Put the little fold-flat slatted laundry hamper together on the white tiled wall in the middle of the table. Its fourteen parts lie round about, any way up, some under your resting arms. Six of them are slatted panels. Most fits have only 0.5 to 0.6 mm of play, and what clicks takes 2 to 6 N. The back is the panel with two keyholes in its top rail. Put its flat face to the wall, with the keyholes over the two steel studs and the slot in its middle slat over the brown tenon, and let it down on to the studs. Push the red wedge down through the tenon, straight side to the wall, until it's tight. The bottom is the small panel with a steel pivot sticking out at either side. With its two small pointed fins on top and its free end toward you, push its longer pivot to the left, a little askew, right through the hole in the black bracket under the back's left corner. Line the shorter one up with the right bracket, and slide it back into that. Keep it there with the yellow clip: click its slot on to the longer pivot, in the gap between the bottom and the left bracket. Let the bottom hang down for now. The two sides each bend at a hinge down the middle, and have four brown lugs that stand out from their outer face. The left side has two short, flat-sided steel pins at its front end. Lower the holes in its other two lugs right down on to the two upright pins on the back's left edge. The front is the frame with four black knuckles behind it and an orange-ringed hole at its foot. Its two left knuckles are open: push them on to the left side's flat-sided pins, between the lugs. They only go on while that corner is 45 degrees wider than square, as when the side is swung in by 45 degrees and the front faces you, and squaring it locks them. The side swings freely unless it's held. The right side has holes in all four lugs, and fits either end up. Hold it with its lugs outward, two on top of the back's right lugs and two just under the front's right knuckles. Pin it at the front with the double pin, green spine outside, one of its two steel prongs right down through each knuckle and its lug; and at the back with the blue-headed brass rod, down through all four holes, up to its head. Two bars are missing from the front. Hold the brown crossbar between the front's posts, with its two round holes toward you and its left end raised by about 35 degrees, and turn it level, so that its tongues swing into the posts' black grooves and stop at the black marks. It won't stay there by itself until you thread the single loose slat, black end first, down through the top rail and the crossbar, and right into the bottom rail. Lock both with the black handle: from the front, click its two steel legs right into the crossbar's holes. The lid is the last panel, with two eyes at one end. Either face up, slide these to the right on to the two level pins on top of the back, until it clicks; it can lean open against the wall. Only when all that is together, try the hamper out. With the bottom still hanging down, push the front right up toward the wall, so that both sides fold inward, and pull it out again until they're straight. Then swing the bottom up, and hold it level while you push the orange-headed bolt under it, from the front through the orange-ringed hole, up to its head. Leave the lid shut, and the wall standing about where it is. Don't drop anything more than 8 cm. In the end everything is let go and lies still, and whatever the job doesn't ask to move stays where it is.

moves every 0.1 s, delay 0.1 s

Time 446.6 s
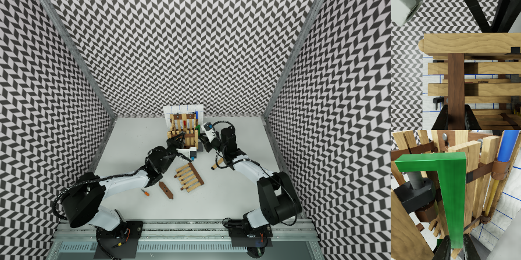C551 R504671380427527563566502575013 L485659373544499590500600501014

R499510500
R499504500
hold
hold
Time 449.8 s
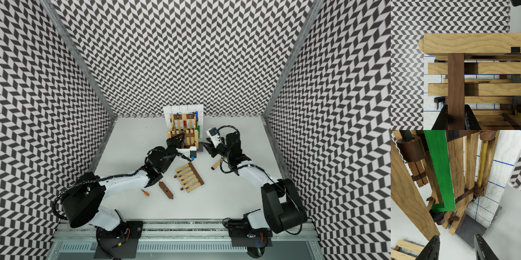C551 R512677375430532564569505572035 L485658373543498590501600501014

R498476495507496503500 L500502500
R498477495507496503500
R498475496508496503500
R498475496508496503500
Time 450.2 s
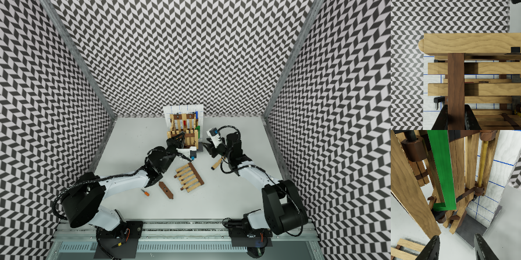C551 R512676375430532564568505573035 L485659373543499590501600501014

R498477497507496503500
R498483498505497502500
R498489500504498501500
R498492502
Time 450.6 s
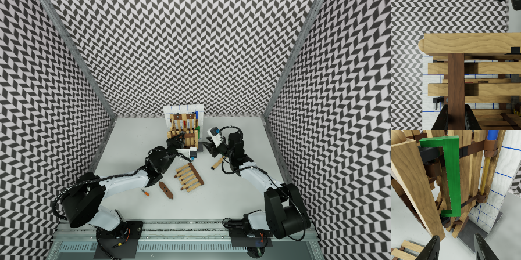C551 R511672373427528563566503575035 L485659373543499590500600501014

R499493502
R500494502
R500495502
R500496502
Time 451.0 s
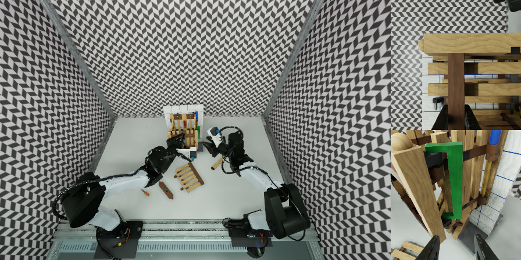C551 R511672373427527563565502576035 L485659373544499590500600501014

R500497502
hold
hold
hold
